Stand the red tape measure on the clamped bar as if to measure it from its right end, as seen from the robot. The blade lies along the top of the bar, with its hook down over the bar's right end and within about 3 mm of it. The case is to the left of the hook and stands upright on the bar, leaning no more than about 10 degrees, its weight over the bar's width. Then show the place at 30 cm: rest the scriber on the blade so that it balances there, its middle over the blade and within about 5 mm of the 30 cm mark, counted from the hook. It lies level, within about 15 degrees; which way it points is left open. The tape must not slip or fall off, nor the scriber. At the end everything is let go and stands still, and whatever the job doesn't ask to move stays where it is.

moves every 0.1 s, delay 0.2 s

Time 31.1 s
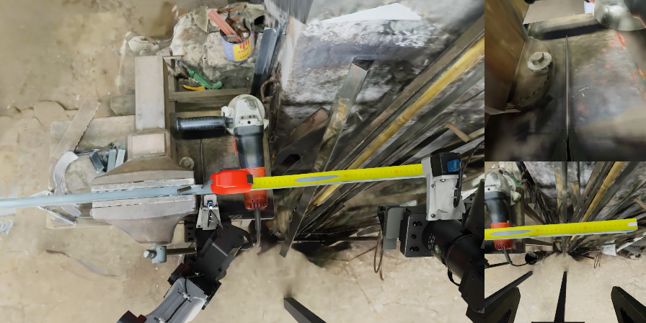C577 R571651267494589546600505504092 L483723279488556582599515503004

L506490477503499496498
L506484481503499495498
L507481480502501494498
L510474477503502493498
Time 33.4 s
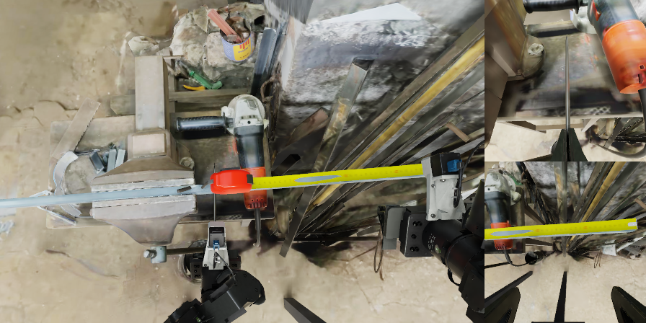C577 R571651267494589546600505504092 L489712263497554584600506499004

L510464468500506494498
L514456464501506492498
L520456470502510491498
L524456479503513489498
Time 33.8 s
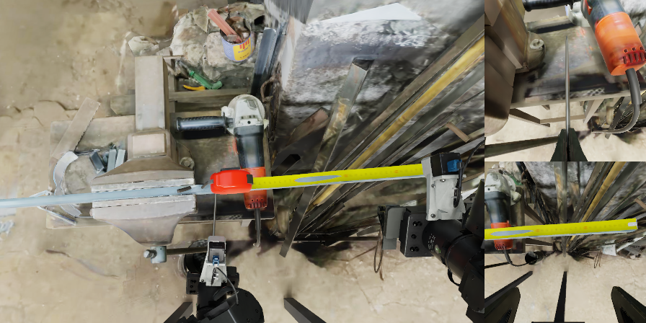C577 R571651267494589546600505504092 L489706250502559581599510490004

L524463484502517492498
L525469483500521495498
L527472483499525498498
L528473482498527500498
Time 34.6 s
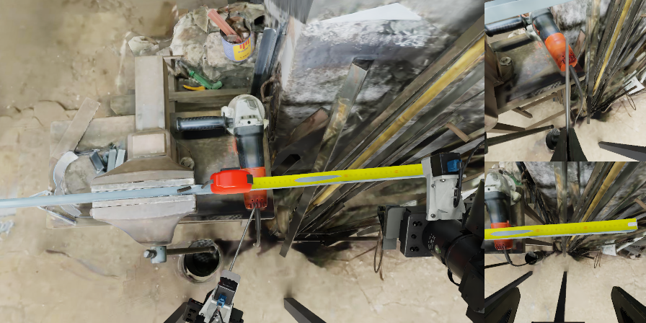C577 R571651267494589546600505504092 L500688239535557574590501456004

L541441515500508498498
L541450528500503498498
L533470537500499500498
L525483541500496500498
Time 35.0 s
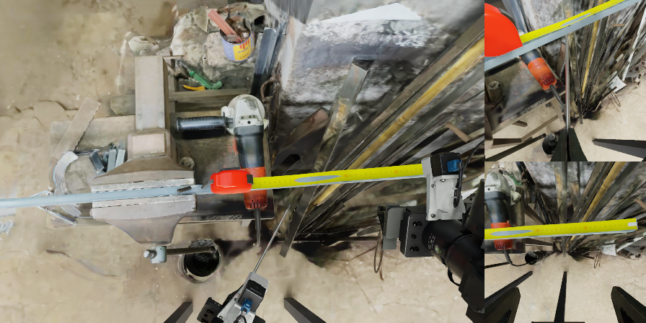C577 R571651267494589546600505504092 L511670242542557571586500449004

L522489542500495499498
L521491541500495498498
L520492538500496498498
L518494534500497498498
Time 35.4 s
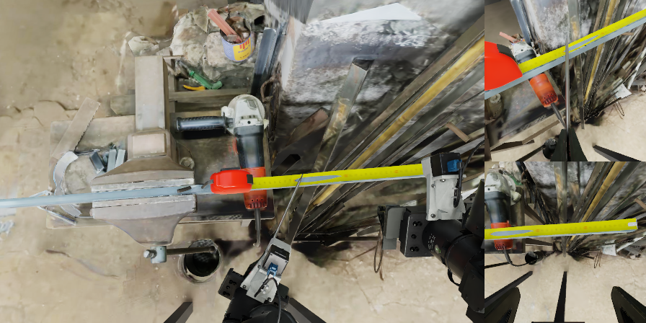C577 R571651267494589546600505504092 L517668255535558574590502456004

L516493529501498498498
L514492523
L512495518
L511498516
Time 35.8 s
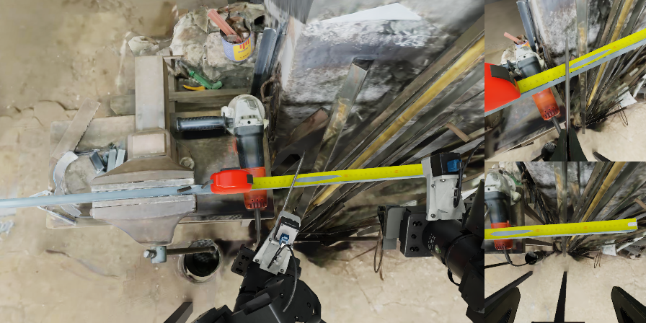C577 R571651267494589546600505504092 L520670263531558575592502461004

L510500515
L509502514
L508503513
L508505512
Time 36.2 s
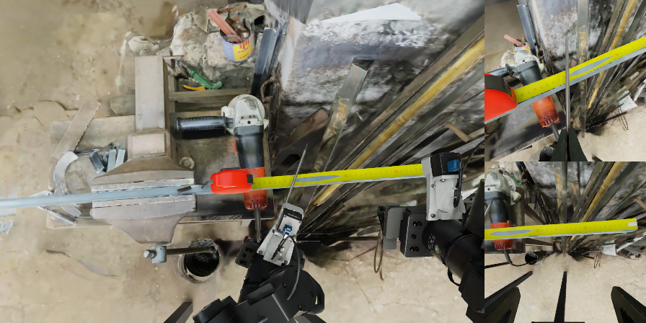C577 R571651267494589546600505504092 L521670266531557576592501461004

L508506512
L507507510
L505506508
L505505506
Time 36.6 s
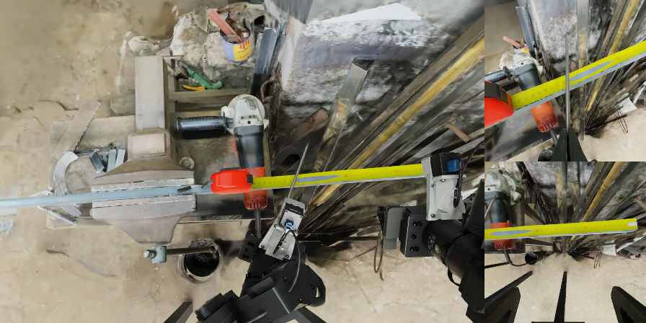C577 R571651267494589546600505504092 L522671267532556576592500461004

L504504506
L504504506
L504504506
L504504506
L504504506
L504504505
L504500503
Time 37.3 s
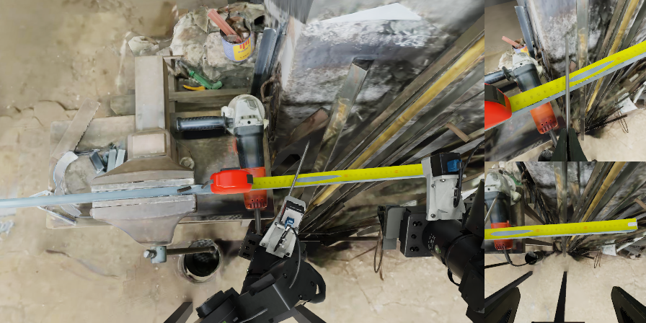C577 R571651267494589546600505504092 L523672268532557576592500461004

L503497502
L502496501
L502496502
L501496502
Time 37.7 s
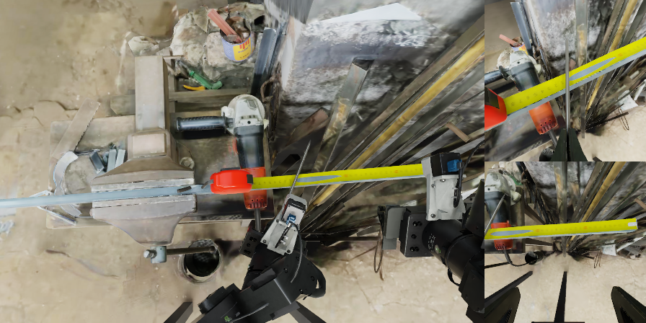C577 R571651267494589546600505504092 L523673269533558575591501459004

L502496502
L502496502
L501496502
L501496502
L501496502
L501499502
L501502503
L500506503500500500498
L498509501
L498512501
L498513501
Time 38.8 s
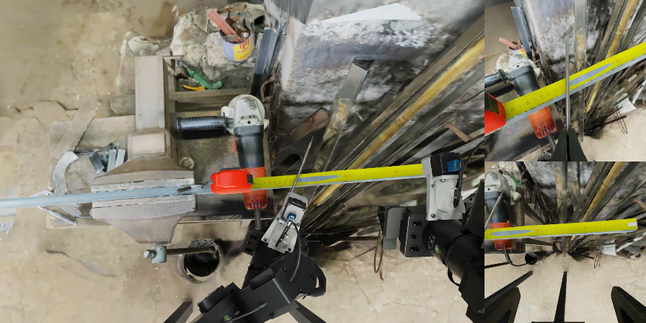C577 R571651267494589546600505504092 L524672270534556576591500459004

L498512501498500502498
L498511500498500503498
L498509499
L498507499
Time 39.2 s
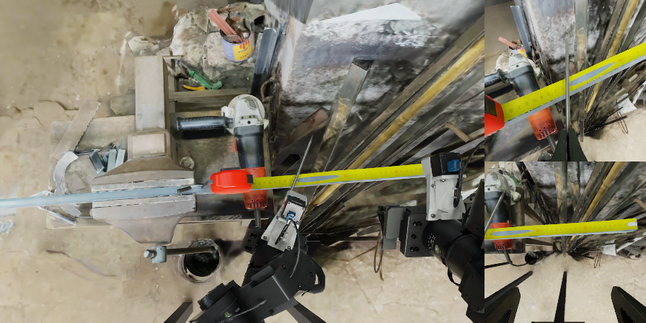C577 R571651267494589546600505504092 L524673270534556576591500459004

L498506499
L498506499
L498506499
L498506499
L498506499
L498504499
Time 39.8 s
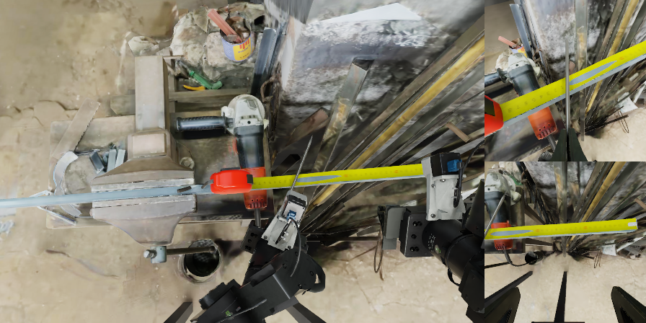C577 R571651267494589546600505504092 L524674270533557575591500459004

L498504499
L498504499
L498504499
L498504499
L498504499
L498503499
L498504499
L499503499
L499502499
L499502499
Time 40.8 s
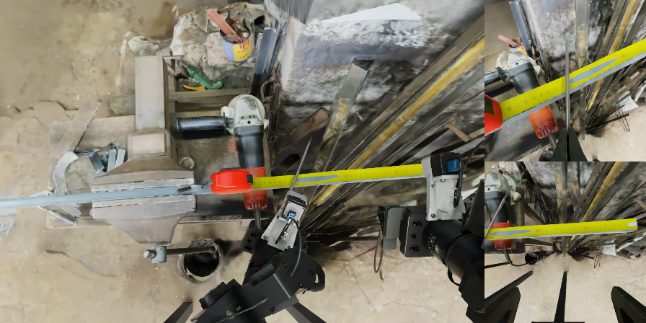C577 R571651267494589546600505504092 L523675270533557575591501459004

L499502499
L499502499
L499502499
L499502499
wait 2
L499503500
L499506500
L499507499
L499508499
L498508499
L498509498
L498509498
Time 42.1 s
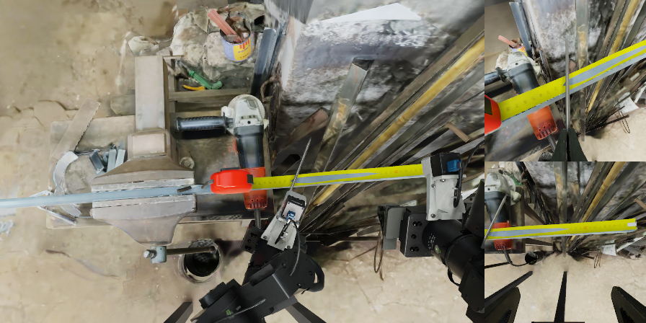C577 R571651267494589546600505504092 L524675271533556576591500460004

L498509498
L498509498498500501514
L498509498498500501506
L499505498498500501509
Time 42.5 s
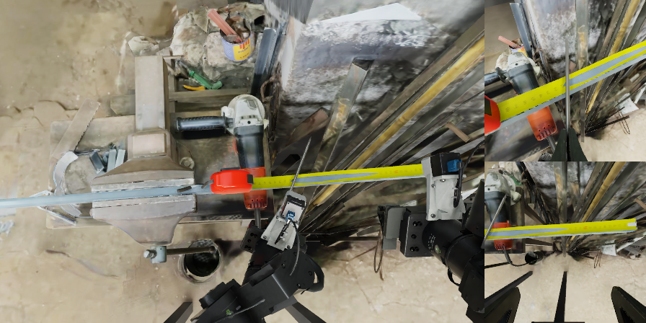C577 R571651267494589546600505504092 L524676271533556576592500460007

L501497500500500499505
L502494501500500498517
L503491502501500498513
L501488497501500498506
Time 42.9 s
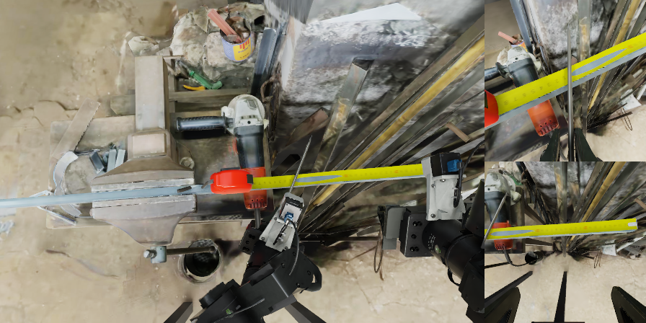C577 R571651267494589546600505504092 L523678270532558575591502460023

L499484492
L497473485
L495461478502500496500
L495449475504500494500
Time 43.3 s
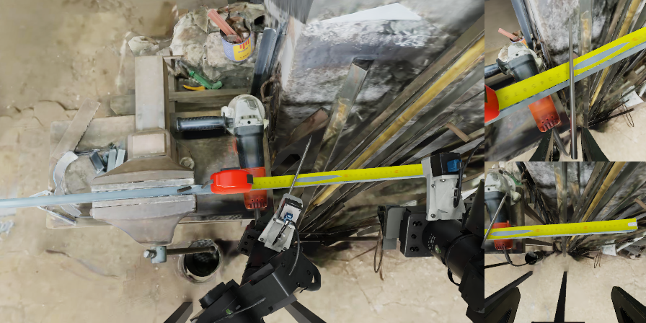C577 R571651267494589546600505504092 L520680268529562573591504459028

L496441477505499492500
L497439480506498491500
L497441482506498491500
L499454489506498491500
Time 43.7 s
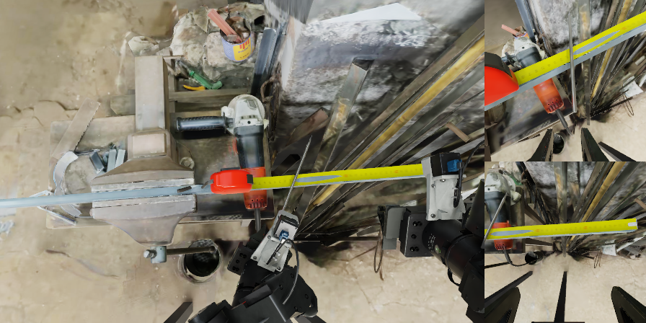C577 R571651267494589546600505504092 L517671259529564571591506458028

L502465495505498492500
L502474499504498493500
L504476499504499494500
L504477499504499494500
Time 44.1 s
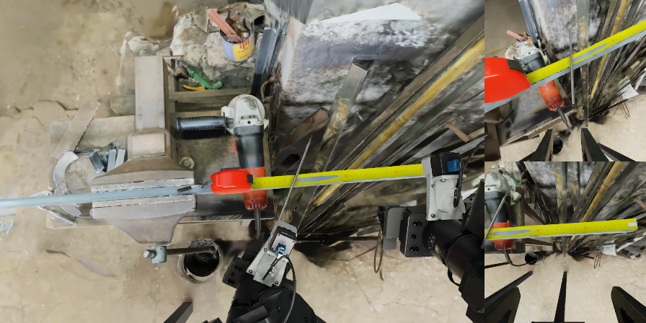C577 R571651267494589546600505504092 L516665257530562573591505459028

L504476499504499494500
L504477499504499494500
L504477499504499493500
L505477499504499493500
L504477498504499494500
L504477498504499494500
L504477499504499494500
L504477499504499494500
L500500500500500500500
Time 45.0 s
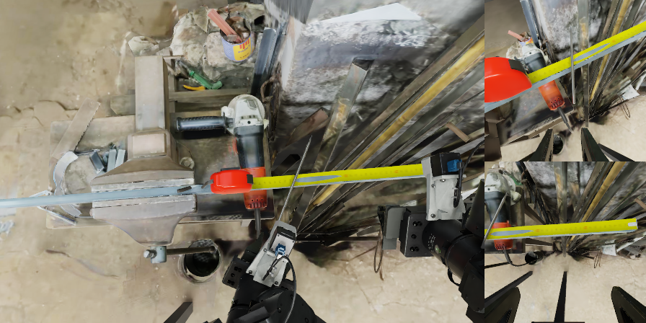C577 R571651267494589546600505504092 L516665257529562573591505459028

hold
hold
L501499499
L502499499
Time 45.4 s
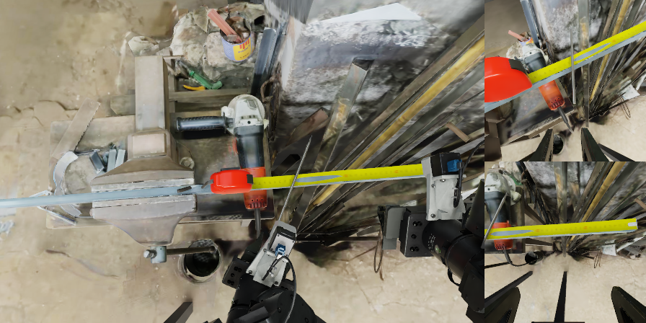C577 R571651267494589546600505504092 L516665257529562573591505459028

L502499499
L502499499
L501499499
L501498499
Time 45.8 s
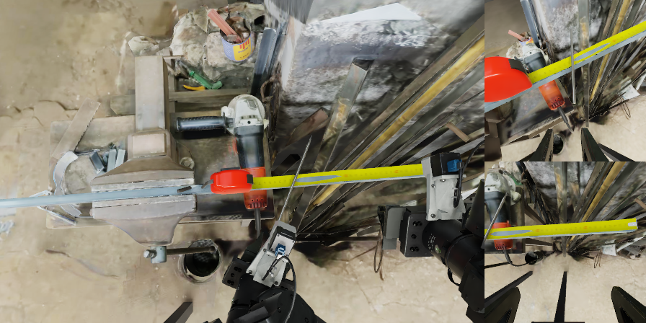C577 R571651267494589546600505504092 L516665257529562573591505459028

L501499499
L501499499
L501499499
L502498499
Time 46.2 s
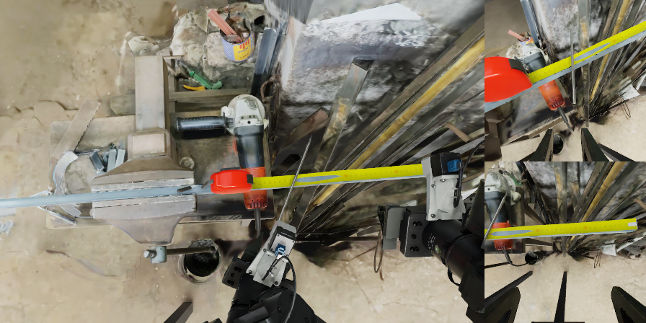C577 R571651267494589546600505504092 L516665257529562573591505459028

L501498499
L501498499
done
